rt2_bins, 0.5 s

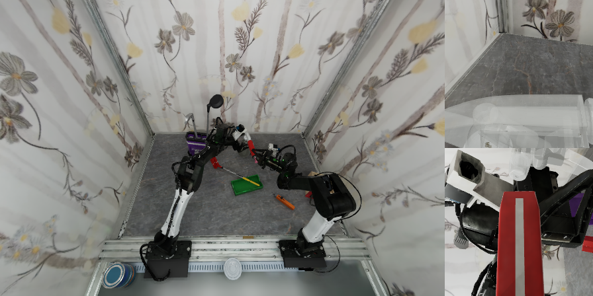R 416 -106 208, 61 79 1, 1 1 -100, 27. L 547 -84 160, 27 -92 -27, -96 -28 -2, 96. Camera -112 73 897, 63 -2 -78, -1 -100 1

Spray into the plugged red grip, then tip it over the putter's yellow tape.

0 129 128 126 126 127 127 255 128 128 128 128 128 128 1
